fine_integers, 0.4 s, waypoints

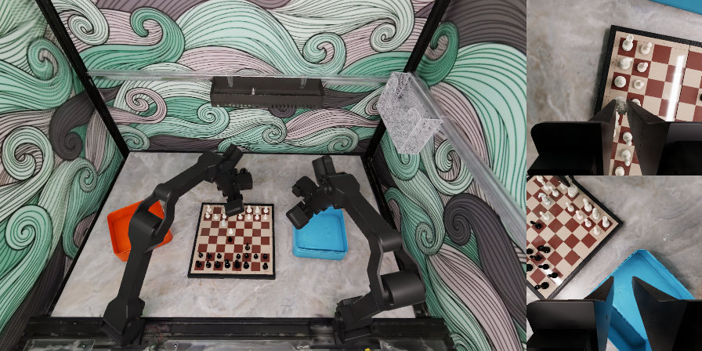R 327 -201 152, 30 28 -91, 67 -74 -1, 21. L 408 17 83, 5 -33 -94, -98 -17 1, 9. Camera -140 -52 867, 65 -2 -76, 0 -100 2
32736,-20077,15230,-27295,-10545,-5857,2129,40822,1676,8270,22153,-18575,3771,948

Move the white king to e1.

32736,-20077,15229,-27296,-10544,-5857,2276,40886,1638,4797,22132,-18591,3823,222
